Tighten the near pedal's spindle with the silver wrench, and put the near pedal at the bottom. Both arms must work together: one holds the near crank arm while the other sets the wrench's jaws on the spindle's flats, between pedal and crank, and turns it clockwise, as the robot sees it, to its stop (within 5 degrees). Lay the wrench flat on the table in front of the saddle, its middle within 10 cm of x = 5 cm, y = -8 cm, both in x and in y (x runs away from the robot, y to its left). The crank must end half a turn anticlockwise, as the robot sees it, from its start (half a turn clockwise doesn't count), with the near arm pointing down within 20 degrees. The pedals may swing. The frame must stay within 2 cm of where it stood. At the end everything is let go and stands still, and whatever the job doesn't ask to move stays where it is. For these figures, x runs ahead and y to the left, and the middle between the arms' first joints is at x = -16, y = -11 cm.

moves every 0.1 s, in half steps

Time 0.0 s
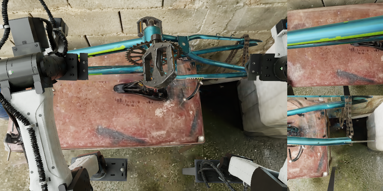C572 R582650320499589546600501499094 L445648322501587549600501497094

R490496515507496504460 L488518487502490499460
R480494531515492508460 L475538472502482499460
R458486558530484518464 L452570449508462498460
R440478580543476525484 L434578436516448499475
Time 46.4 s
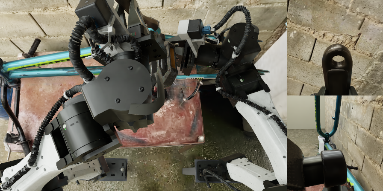C572 R504625323402501521521495598013 L492579316493499600592462506022

R490500501
R490500501
R490500501
R490500501
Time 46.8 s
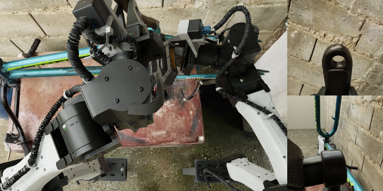C572 R504625323402501521521495598013 L492579316493499600592461506022

R490500501
R490500501
R490500501 L504502499
R490500501 L504502501
R490500501
R490500501504496501525 L473508499495506518490
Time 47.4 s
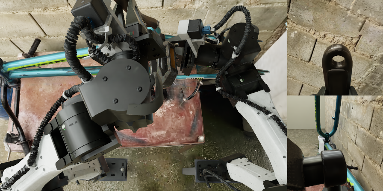C572 R504625323402501521521496598015 L491579316492498600592460506022

R490500501504496501525 L441514498487512535490
R491500498506496500521 L400542493478522560490
R495500495512492499500 L372562482468534578490
R495500495514492498500 L389602469461546588490
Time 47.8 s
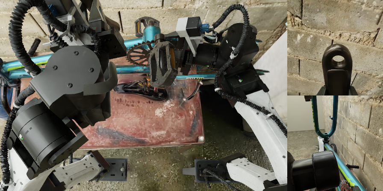C572 R504626324403501523523500597037 L471582318491505599598482510022

R496498493515492500500 L434640467450556595490
R507496490515492500500 L500688477443566591490
R516494485513494501500 L530712487442568581490
R531498485508494500500 L543722492446566567490
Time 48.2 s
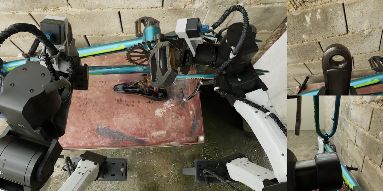C572 R504625324402500521521496598037 L460609314500532595597522493022

R543500484504496499500 L535704484458560556490
R558502477504496499500 L524682476469552546490
R567504466506496498500 L518666474476546540490
R580506460515496494500 L521660479479544537490
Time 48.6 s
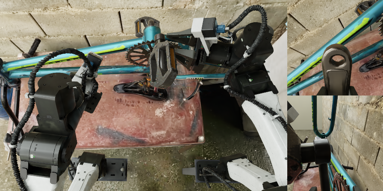C572 R511624324403499523523493597037 L462639311508555583588536468022

R590508458522496490500 L521660488479542537490
R572508453537498483500 L529660492481538535490
R549512445544498479500 L533660493480536533490
R525510441551498475500 L541658490481534528490
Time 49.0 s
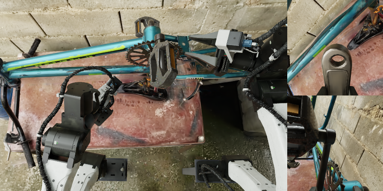C572 R524622321404500527526472592037 L465669307512572568573540445022

R518508445557502473500 L539656491481528528490
R517502451559506475500 L542656494480524526490
R518496455561508474500 L543658498480520524490
R519494457564510476500 L544664502477516523490
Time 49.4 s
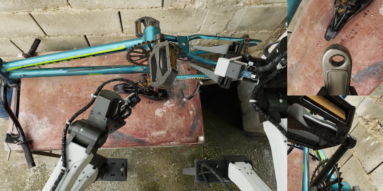C572 R526621313404503528521438576037 L473700303510586550555537425022

R520494461564512476500 L546666501474514520490
R514494463564514476540 L551662504475514515490
R508496462561516474540 L556660507476512511490
R500500463559518475538 L564660505475512507490
